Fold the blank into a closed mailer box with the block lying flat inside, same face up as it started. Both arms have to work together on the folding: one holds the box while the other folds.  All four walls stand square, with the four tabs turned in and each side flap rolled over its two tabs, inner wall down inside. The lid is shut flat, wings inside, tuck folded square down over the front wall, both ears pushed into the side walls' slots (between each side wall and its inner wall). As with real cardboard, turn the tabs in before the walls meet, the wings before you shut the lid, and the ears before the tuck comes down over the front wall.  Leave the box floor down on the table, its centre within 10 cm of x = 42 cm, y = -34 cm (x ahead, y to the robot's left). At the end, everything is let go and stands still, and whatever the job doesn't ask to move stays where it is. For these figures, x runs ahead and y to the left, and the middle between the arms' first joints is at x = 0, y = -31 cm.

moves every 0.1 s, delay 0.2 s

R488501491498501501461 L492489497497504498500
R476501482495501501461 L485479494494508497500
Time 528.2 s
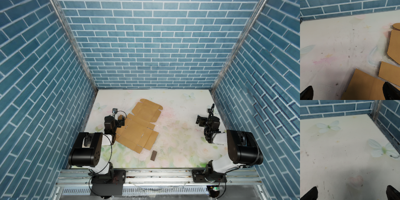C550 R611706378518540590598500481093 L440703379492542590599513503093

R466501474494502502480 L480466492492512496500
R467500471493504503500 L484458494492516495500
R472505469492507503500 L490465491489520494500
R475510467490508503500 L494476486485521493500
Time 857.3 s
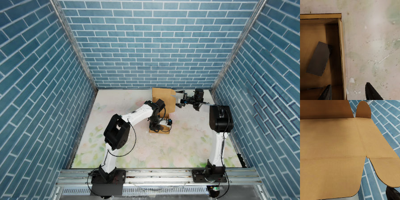C550 R552688418407515533510424564091 L514707349521598495490497401045

R499496498 L503527503
R499496498 L503524502
R499497498 L502522501
R499497498 L500523499
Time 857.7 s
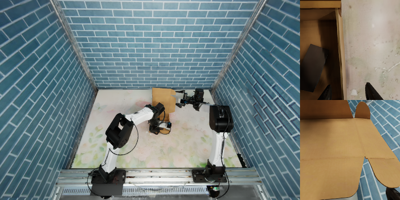C550 R552688418407515533510423563091 L515713350522598495490497401045

R499497498 L499520498
R499497498 L499519498
R499497498 L499518498
R499497498 L499520498
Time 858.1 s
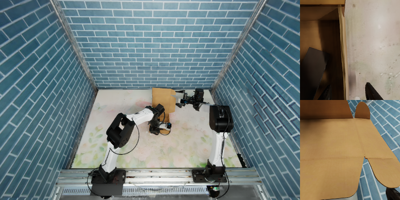C550 R552688418407515533510423563091 L515716350522597496490498401045

R499497499 L498521497
R499498499 L498521497
R500498499 L498517497
R500498499 L498514497
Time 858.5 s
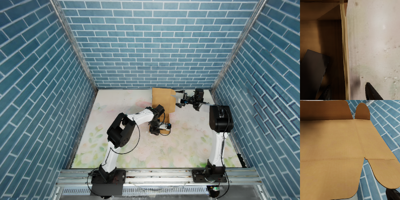C550 R552687418406514532510424564091 L515719351522597496490498401045

R500498499 L498512497
R500498499 L497512496
R500498499 L497512496
R500498499 L497512496
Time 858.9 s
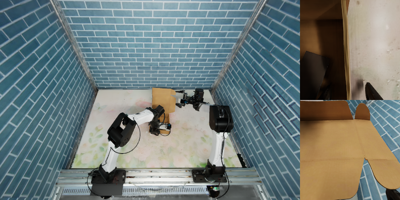C550 R552687418406514532510424564091 L515719351523597496490499401045

R500498499 L497511496
L497511496
L497511496
L497511496
L497511496
L497510496
R500498500 L497511496
R500497500 L497511496
R500498500 L497510496
R500498500 L497510496
R500498500 L497510496
L497510496
L497511496
L497510496
L497510496
L497510496
L497510496
L497510496
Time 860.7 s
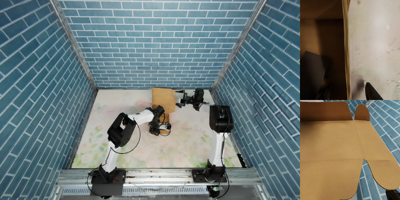C550 R551687417406514532510424564091 L515720351523597496491499400045

R497501497498500500500 L497510496
R495501493497499500500 L497510496
R493499491497499500500 L497510496
R493498490497499500500 L497510496
R494497491497499500500 L497510496
R495496491497500500500 L497510496
R495496492 L497510496
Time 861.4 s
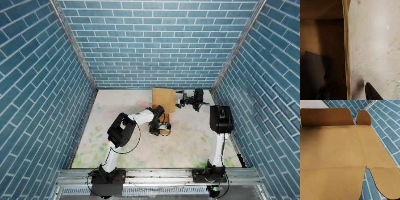C550 R549685414406514531510424565091 L515720351523597496491499400045

R495496492 L497510496
R495497494 L497510496
R496498495 L497510496
R495498495 L497510496
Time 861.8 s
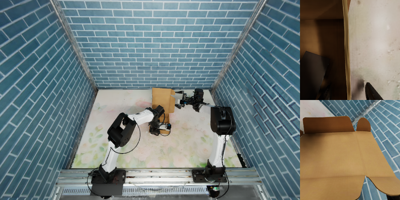C550 R548683411406514530509425565091 L515720351523597496491499400045

R495498495 L497510496
R494498496 L497510496
R494498497 L497510496
R494498498 L497510496
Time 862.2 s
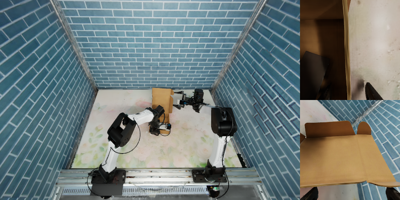C550 R546682409405514529509425566091 L515720351523597496491499400045

R494499498 L497510496
R496500500 L497510496
R498501502 L497510496
R500502503 L497510496
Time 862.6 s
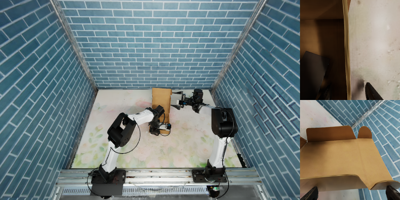C550 R544681407405514529509426567091 L515720351523597496491499400045

R501502504 L497510496
R501502504 L497510496
R501502504 L497510496
R501502504 L497510496
R501502504 L497510496
R501502503 L497510496
R500502502 L497510496
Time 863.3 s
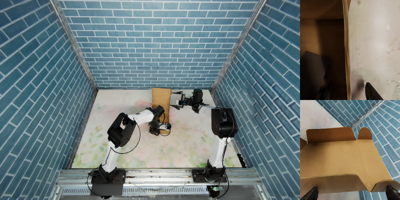C550 R544681408406515529509426566091 L515720351523597496491499400045

R500501501 L497510496
L497510496
L497510496
R508502499 L498503498499500501500
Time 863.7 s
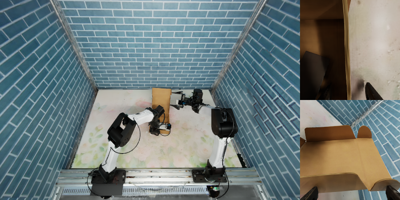C550 R544681408406515530509426566091 L515720351523597496491499400045

R516503498501500499500 L499495499
R523503496502500499500 L499486499500500500500
R527502495503500500500 L500477500
R522502495 L500464500
R512501495 L500452500501500500500
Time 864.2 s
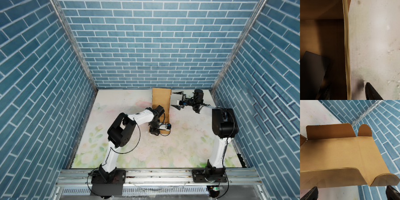C550 R549681408407515532510425565091 L515720351522597496491498400045

R504500496502497500500 L501444500502499499500
R502499496502497500500 L499441499502498499500
R502499497502497500500 L496450500503491499500
R502499497 L494461502504485498500
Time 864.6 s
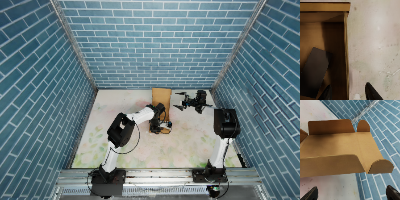C550 R551682407407515533510425565091 L515711351521598495492496400045

R502499497 L492472504504479498500
R502499497 L491479507505475498500
R502499497 L491482511506473498500
R502499498 L492482515507472497500
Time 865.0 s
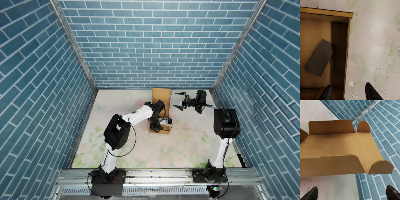C550 R551682407406515532510424564091 L514705350521598497507496400045

R503500499 L494481517508471496500
R503500499 L494480518509471496500
R503499499 L493480519510470496500
R503500499 L493480520510470496500
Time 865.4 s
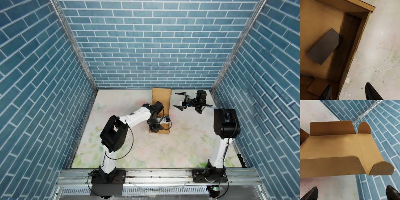C550 R551682407406515531509424564091 L512705351520598504533498406045

R503500499 L493480520510470496500
R503499499 L493479520510470496500
R503500499 L493480520510470496500
R503500499 L492479520510470496500
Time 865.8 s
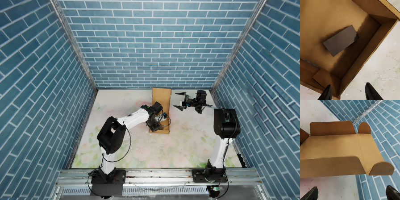C550 R551682407406515531509424564092 L511705353517598513557501418045

R503500499 L492479520510470496500
R503500499 L492479519510470496500
R503500499 L491479519510470496500
R503500500 L491479518511470496500
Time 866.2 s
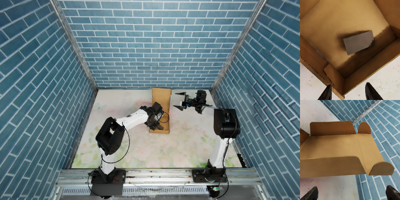C550 R551682407406515531509424564092 L509705357513597521578503437045

R502499500 L491479517511470496500
L492478517511470496500
L492478517511470496500
L491478517511470497500
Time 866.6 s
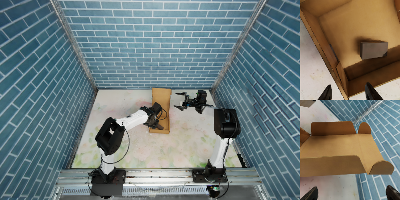C550 R551682406406515531509424564092 L507705360506596527592505461045

L493484516510475497500
L495490515509480498500
L497499513508487498500
L499508512508492499500
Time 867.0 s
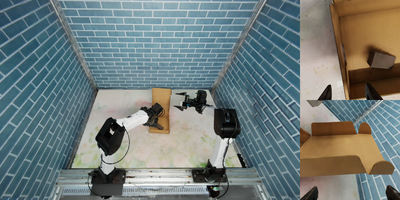C550 R551682406406515530509424565092 L505705363500595532599505486045

L499509509506495500500
L499510508505497501500
L501507510506498501500
L501507509506498501500
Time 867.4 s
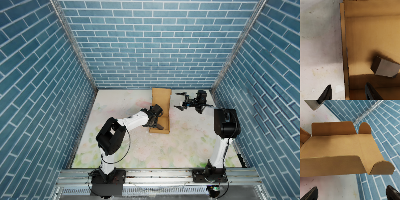C550 R551682406406515530509424565092 L505709363500594533599504490045

L500504508505499501500
L500503508505499501500
L499502508505499501500
L499503508505499501500
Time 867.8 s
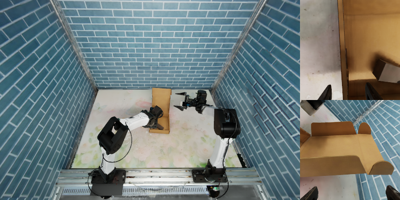C550 R551682406406515530509424564092 L505712364500594534599504490045

L499505507505499501500
L499505507505499501500
L499502507505499501500
L499499508505499501500
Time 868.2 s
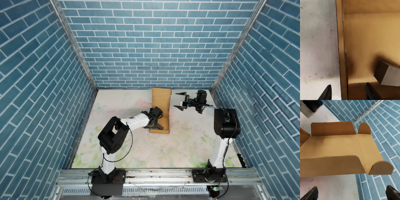C550 R551682407406515530509424564092 L505715363500594534599503490045

L499496508505499501500
L499496508504499502500
L498496507504499502500
L498496507504499502500
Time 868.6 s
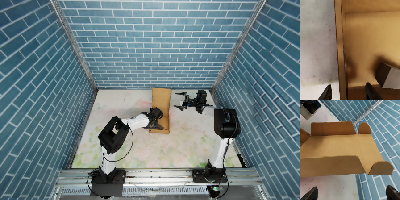C550 R551682407406515530509424564092 L506715364501594535599503490045

L498494507504499502500
L498494507504499502500
L498494507504499502500
L498494507504499502500
L498494507504499502500
L499494506504499501500
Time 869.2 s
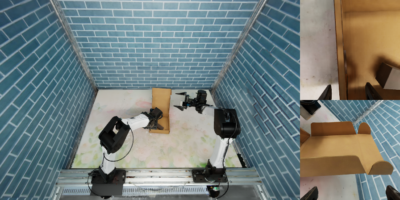C550 R551682407406515530509424564092 L505716364500594535599504491045

L500495505503499501500
L501495504
L502495504
L503496503
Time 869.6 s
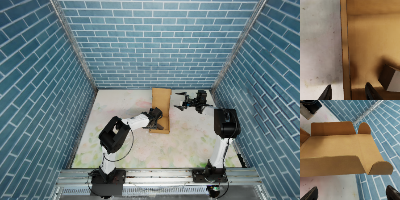C550 R551682407406515530509424564092 L504716365498593536599506491045

L503496503
L503496503
L503496503
L503496503
L503496503
L502497502
L501498501
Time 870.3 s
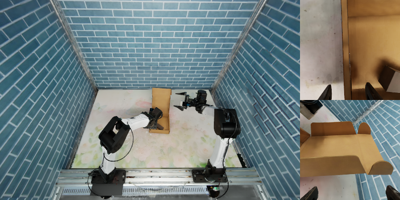C550 R551682407406515530509424564092 L505715365498593537599506492045

hold
hold
L500500500500500500463
L499500500500500500463
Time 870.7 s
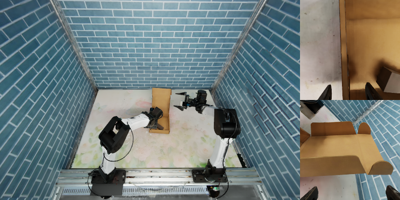C550 R551682407406515530509424564092 L505715366498593538600505492045

L499500500500500500483
hold
hold
hold
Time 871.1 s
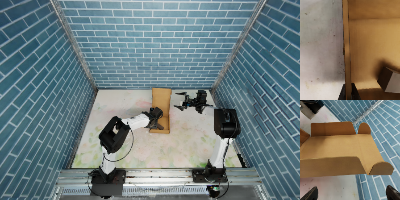C550 R551682407406515530509424564092 L505715366498593538600506492006

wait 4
L499500499500501500538
L499500500500500500538
L499500500500500500519
hold
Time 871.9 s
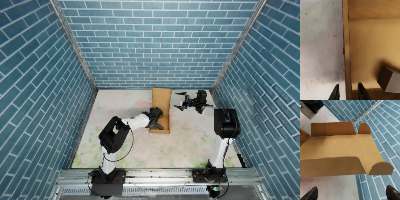C550 R551682407406515530509424564092 L505715366498593538600506492043

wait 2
L499495499
L499490498
L499479496
L499468495
L501457495
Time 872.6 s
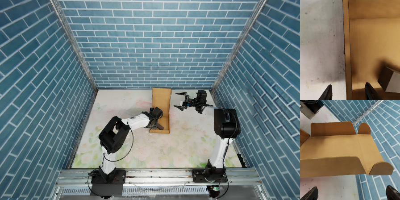C550 R551682407406515530509424564092 L504715365497593537599506492043

L502449494502501498500
L503457492501507498500
L503468489499513500500
L504482487498520501500
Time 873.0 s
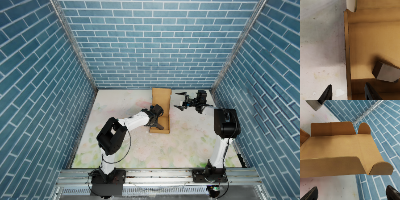C550 R551682407406515530509424564092 L505704365498593538599505491043

L508488487497525501500
L510489487497528500500
L510490487497530500500
L510490487497531500500
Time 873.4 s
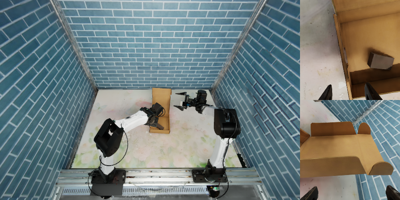C550 R551682407406515530509424564092 L507702362504594535595508468043

L510491487497531500500
L510491487496531500500
L510490488497531500500
L511489489497531499500
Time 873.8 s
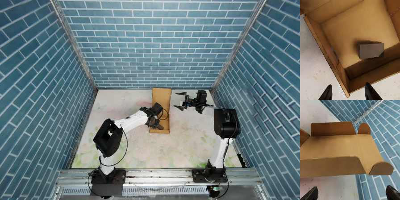C550 R551682407406515530509424564092 L508702359510595530584508446043

L512490490497531499500
L511492490496531499500
L511495489495531500500
L510499488495531500500
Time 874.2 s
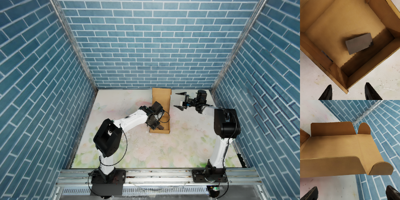C550 R551682407406515530509424564092 L510700356516596524565508425043

L510502486494531501500
L509502485494531501500
L510501486494531501500
L510500486494531501500
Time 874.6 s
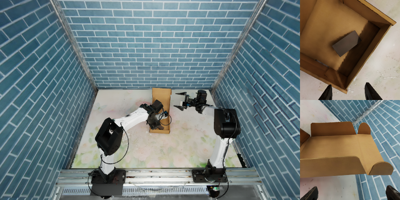C550 R551682407406515530509424564092 L512700354520597516542506409043

L509501485493531501500
L509501484493531501500
L508502483492531501500
L506504484493524500500
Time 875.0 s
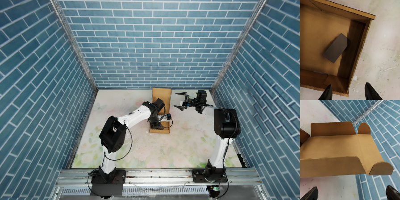C550 R551682407406515530509424564092 L514700353520598508515505401043

L504507486493517499500
L502508487494511499500
L503509489495509498500
L503509490495507498500
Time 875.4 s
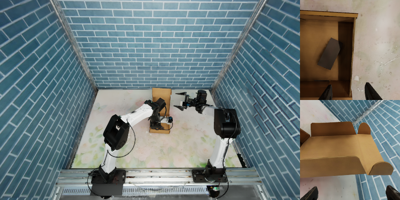C550 R551682407406515530509424564092 L515701353520598502497503400043

L503508489494505498500
L502508489494504499500
L501507489494503499500
L501506489494502499500
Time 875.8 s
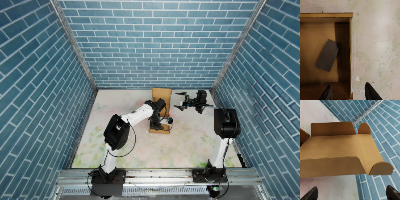C550 R551682407406515530509424564092 L515702352520598501493503400043

L501506489494502499500
L501506489494502499500
L501506489494502499500
L501506489494502499500
L502506489494502499500
L501506491495501499500
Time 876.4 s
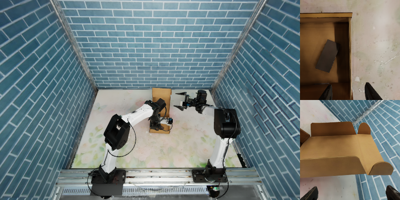C550 R551682407406515530509424564092 L515702352520598501492502400044

L501504493496501499500
L500503495
L501502496
L500502496
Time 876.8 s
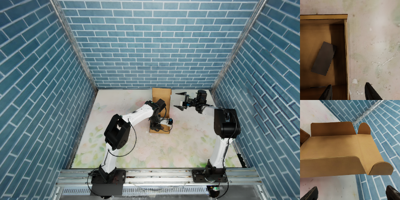C550 R551682407406515530509424564092 L515703351521598498491500400044

L500502496
L500502497
L500502497
L500502497
L500502497
L500502497
L500501497
L500501497
L500501498
L500501498
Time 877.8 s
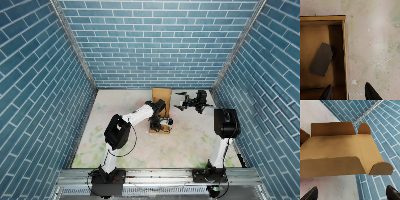C550 R551682407406515530509424564092 L515703351522598497491499400044

L499501499
L500513498
L501525498
L501532498
L504530502
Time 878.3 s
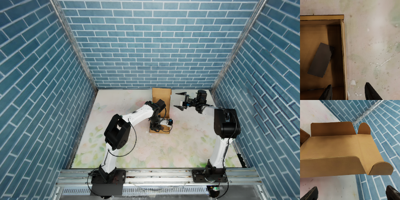C550 R551682407406515530509424564092 L514706349521598495491497400044

L506518504
L507513505503500498500
L506511504503500498500
L505512503
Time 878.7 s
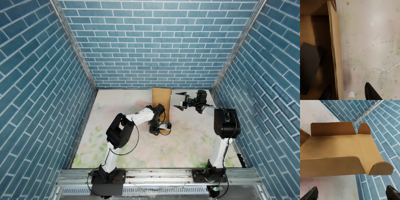C550 R551682407406515530509424564092 L514714349520598494491496400044

L504510501
L504509501
L503508501
L503509501
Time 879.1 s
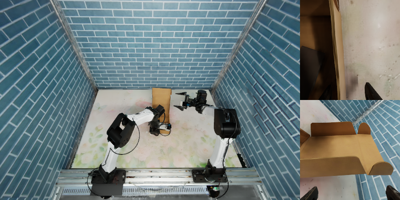C550 R551682407406515530509424564092 L515718349521598495491497400044

L502510501
L502510500
L502507501
L502507500
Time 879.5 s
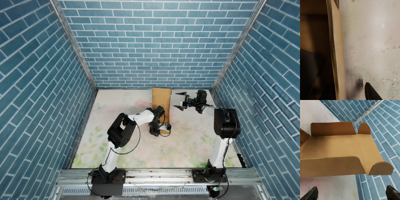C550 R551682407406515530509424564092 L515720349521598495491497400044

L502506500
L502507500
L502506500
L502506500
L502506500
L502506500
R501503504493502503460 L502509500
R501505508486503507460 L502513500
R501507512480505510460 L502512500
R501511515476506511460 L502512501
